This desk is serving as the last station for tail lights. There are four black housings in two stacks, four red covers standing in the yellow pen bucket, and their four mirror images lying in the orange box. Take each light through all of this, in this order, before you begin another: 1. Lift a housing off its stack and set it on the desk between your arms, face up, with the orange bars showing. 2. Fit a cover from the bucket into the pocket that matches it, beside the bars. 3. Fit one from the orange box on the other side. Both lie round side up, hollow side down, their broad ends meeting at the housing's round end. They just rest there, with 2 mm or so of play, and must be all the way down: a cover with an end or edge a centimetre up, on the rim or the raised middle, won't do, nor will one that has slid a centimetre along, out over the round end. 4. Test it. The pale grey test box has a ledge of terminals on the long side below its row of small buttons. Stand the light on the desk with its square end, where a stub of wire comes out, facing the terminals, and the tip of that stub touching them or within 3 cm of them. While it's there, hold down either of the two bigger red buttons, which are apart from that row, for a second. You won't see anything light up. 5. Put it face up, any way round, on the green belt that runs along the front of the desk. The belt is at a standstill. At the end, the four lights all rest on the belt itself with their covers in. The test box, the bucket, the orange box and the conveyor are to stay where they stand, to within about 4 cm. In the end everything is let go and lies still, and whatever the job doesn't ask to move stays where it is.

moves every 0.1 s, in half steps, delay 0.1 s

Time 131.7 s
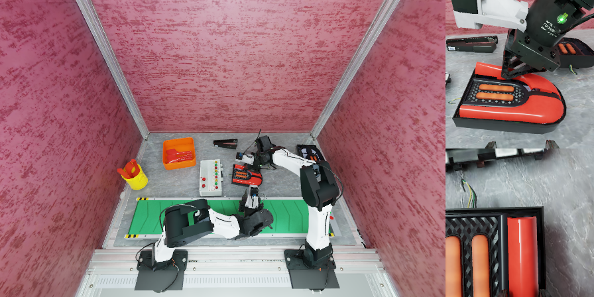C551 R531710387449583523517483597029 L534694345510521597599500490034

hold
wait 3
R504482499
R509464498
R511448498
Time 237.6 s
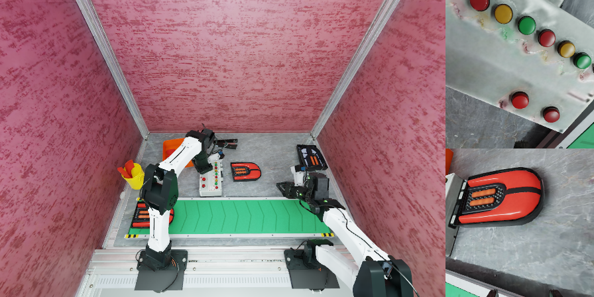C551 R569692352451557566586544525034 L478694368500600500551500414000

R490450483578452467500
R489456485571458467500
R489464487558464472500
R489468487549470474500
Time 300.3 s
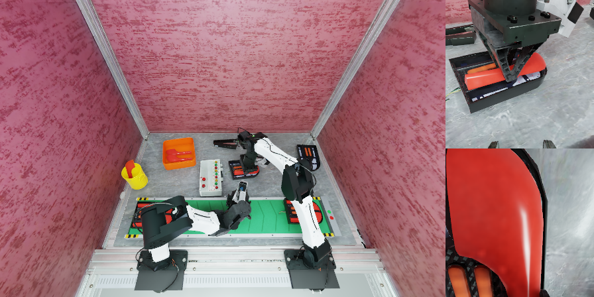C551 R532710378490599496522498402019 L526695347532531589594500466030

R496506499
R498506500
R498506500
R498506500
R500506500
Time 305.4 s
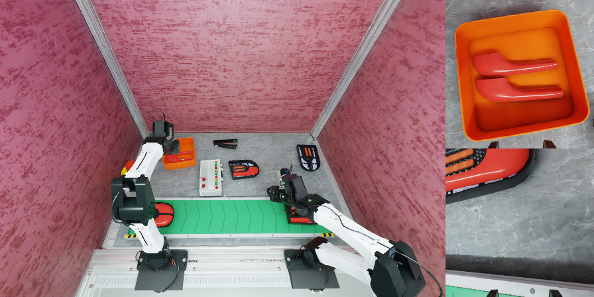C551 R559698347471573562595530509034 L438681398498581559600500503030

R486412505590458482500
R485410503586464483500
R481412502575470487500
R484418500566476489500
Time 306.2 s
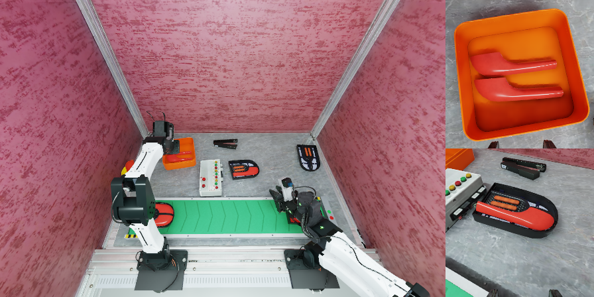C551 R558686344458538582589499546034 L438681398498581559600501503030

R493464504517498506500
R493466504515498508500
R493468504513498507500
R493476503509498504500
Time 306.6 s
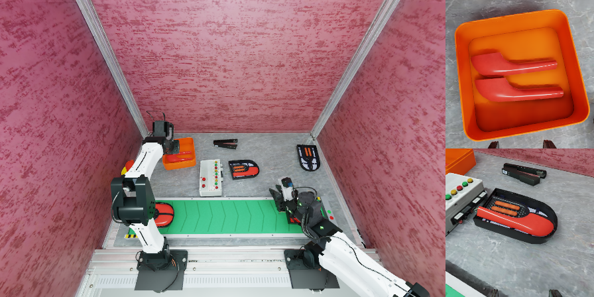C551 R557685345457535583589498546034 L438681398498581559600501503030

R496484501507498504500
R498492500
hold
hold
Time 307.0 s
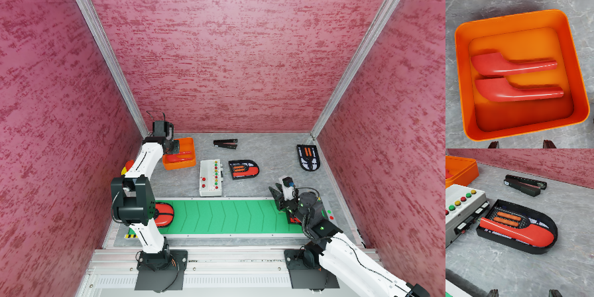C551 R557681345456530585588498547034 L438681398498581559600501503030

hold
R502504500
R502504500
R500504500
R500504500
R500504500
R500504500
R500504500
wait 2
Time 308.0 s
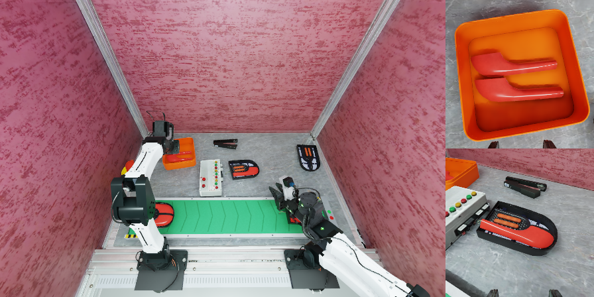C551 R557681345456530584588498547034 L438681398498581559600501503030

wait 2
R494500507487504503467 L516498483506506499500
R491498514474506504467 L533494465513514497500
R487492530457514508487 L560492436522524495500
R483476539451520515500 L580476420532532495500
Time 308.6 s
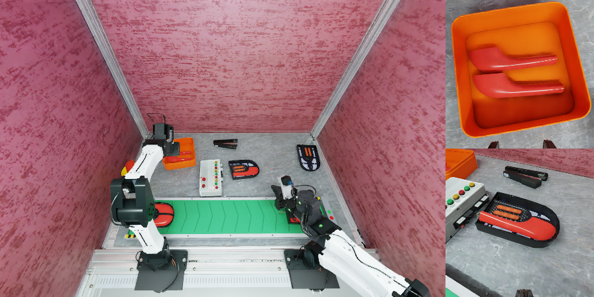C551 R556684346457538582589501546000 L438684395499581558600500501030

R476478550440530519500 L603462421545540494500
R473488553430536519500 L610460425548542495500
R469502561422544517500 L609470427549542493500
R467508562422550517500 L607476428549540493500
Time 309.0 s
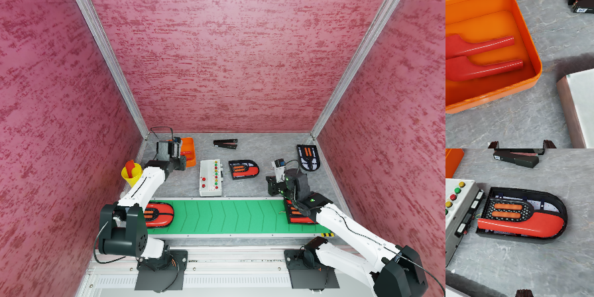C551 R550681359464562570593522529000 L454683377514570570598498481030

R463522563421556514500 L608478427547540492500
R459536560422562510500 L608474425547538491500
R452550557422566508500 L606470422546538486500
R447560551425570505500 L601470419545536484500
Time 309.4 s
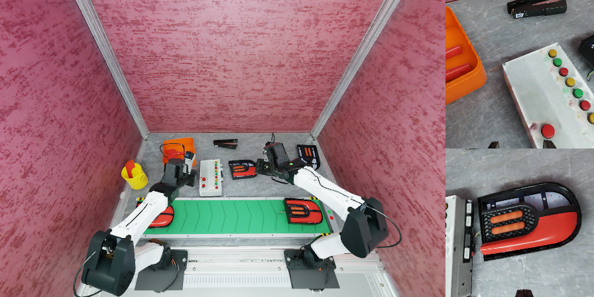C551 R540684374474582551594533494000 L471684362533556576592500460030

R443574542428574502500 L590470420541532481500
R439584531430576500500 L586470422538528480500
R444588510438572500500 L569468434532520479500
R450586493445566499500 L554470445525516479500
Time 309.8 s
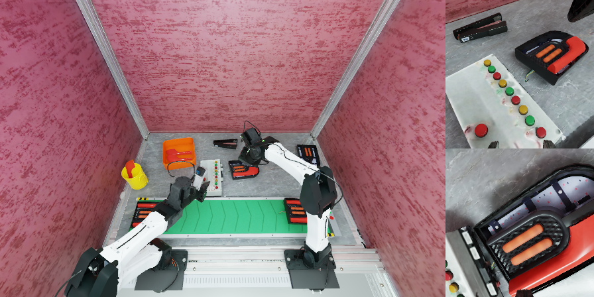C551 R526696387484594530584529454000 L487683348552541575582501442030

R471570477458550496500 L525474471518506484500
R484554474468536495500 L509482488511500486500
R498542473479524495500 L499488498508496492500
R503534478487516495500 L499494496506498493500
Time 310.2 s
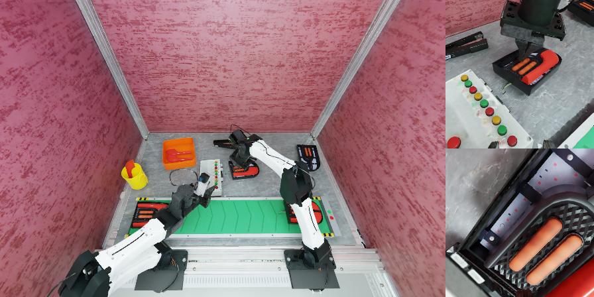C551 R521706386488598518573521435000 L490680345556534576580501440030

R504530484491510496500 L499498494503500495500
R504536484491506494500 L499498494503500495500
R501530486493502494500 L499498494
R503526486493502494500 L501496496
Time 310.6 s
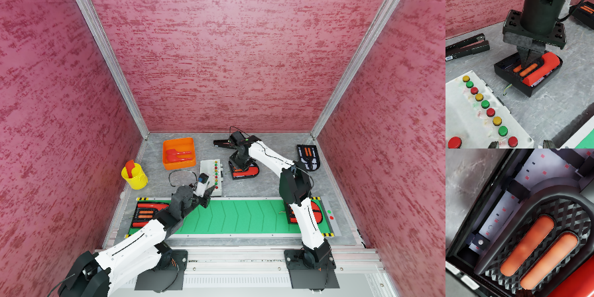C551 R521708385488598517570521432000 L490680345556533576581500441030

R503524486493502494500 L500496498
R506522485494502492500
R506520485494502492500
R506520485492502492500
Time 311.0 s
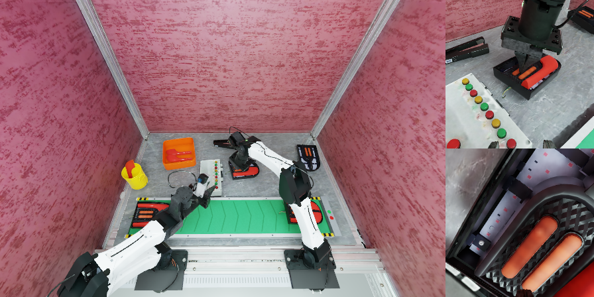C551 R521709385487598517570521432000 L490679345556531576581500441030

R507518487494502492500
R510512492496502493500
R509500496
R506496499
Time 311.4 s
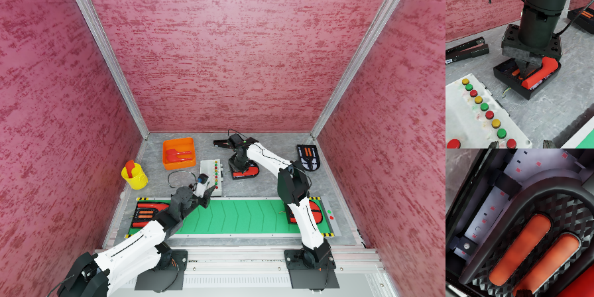C551 R521712384489598514570518431000 L490679345556531576581500441030

R504494501
R502494500
R500494502
R499494504
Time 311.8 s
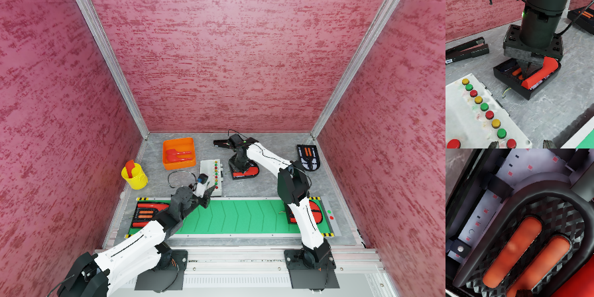C551 R521712383491599514570516431000 L490679345556531577581500441030

R498494501
R498494501
R498494501
R498494501
R500494502
R500494502
R498494501
R500494502
R500494502
R500496502
R500496502
R500496500
R500494498
R501494496
R502494492
R502494490
R502494490
R500494490
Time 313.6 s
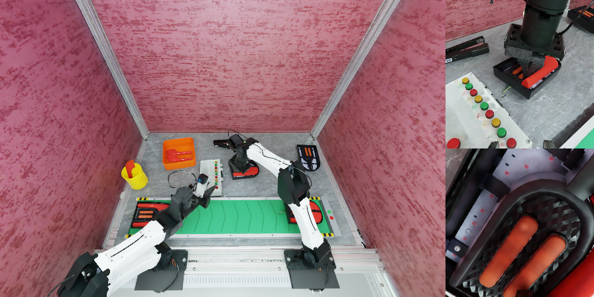C551 R522712383492599514570516431000 L490680345556531576581500441030

R500494492
R500494490
R500494492
R500494492
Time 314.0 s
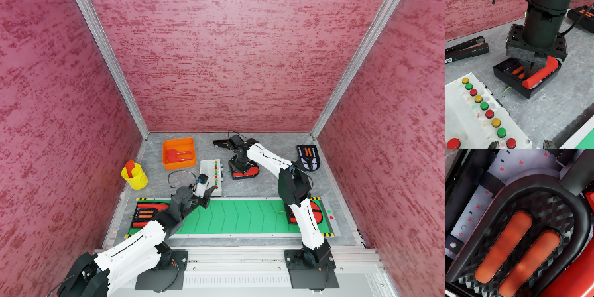C551 R522712382491599514570516431000 L490680345556531576581500441030

R499494496
R501496496
R501496496
R501496496
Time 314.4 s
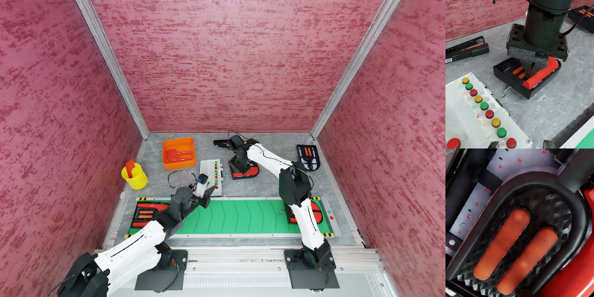C551 R522711381491599514570516431000 L490680345556531576581500441030

R500496498
hold
hold
R501490506
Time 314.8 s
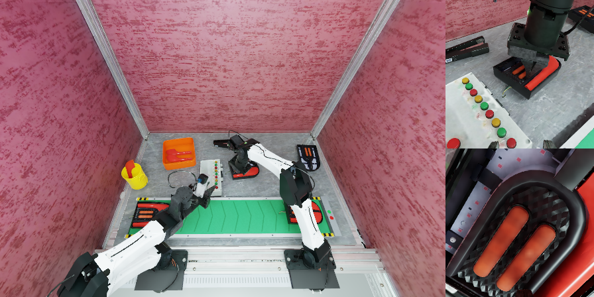C551 R522711381491599514570517431000 L490680345556531576581500441030

R503480515
R506444512
R511418505
R517420490
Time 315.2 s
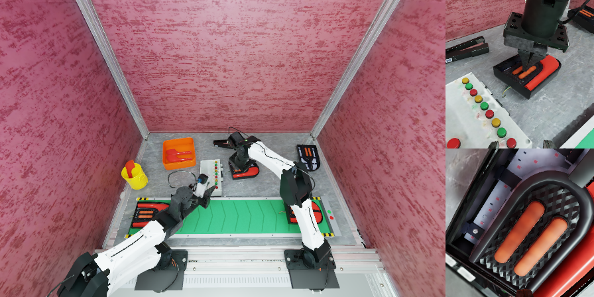C551 R521704383489598517570520431000 L490680345556531576581500441030

R521428478491498496500
R521456478491498496500
R520480484491498496500
R517500488491498496500
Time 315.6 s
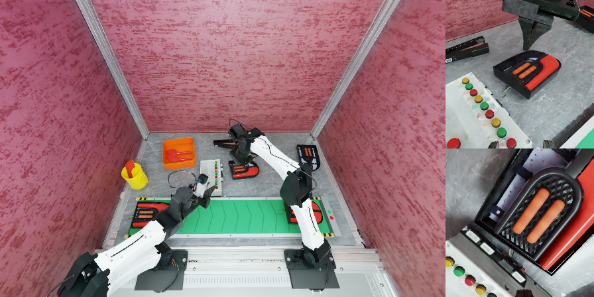C551 R521693382489598517570520431000 L490680345556531576581500441030

R512504494493498496500
R508502500
R508502502
R506508501
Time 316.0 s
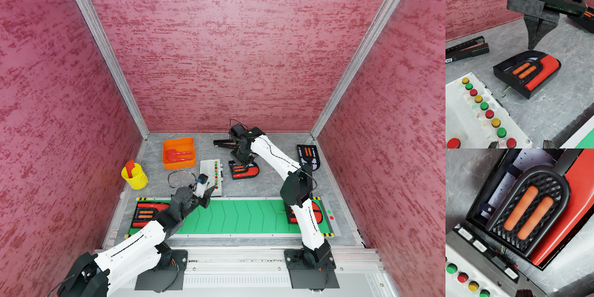C551 R522692381490598516570519431000 L490680345556531576581500441030

R504512499
R500512500
R496512499
R496512501
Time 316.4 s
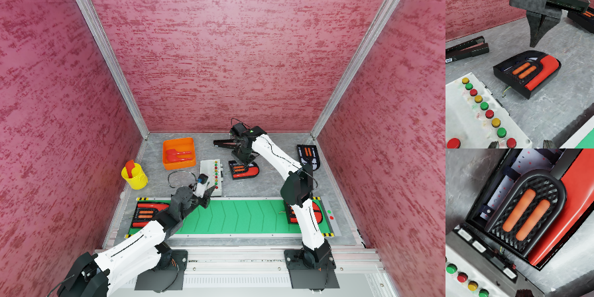C551 R523691381490598516571518432000 L490680345556531576581500441030

R498514500
R498510500
hold
hold
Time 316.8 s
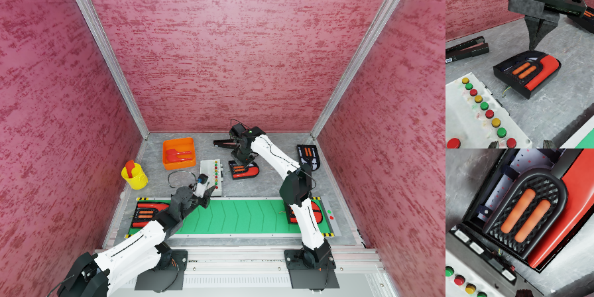C551 R523693381490599514571517432000 L490680345556531576581500441030

hold
L483504519497494503500
L467508537492486508500
L442510563482478514500
L430502580478474515500
L423490591476472515500
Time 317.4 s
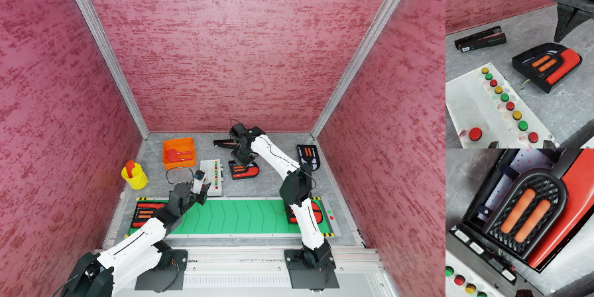C551 R523693381490599514571517432000 L481682353544540580588500452030

L420494588472472516500
L418492586468472513500
L416492587466472513500
L414496585463474510500
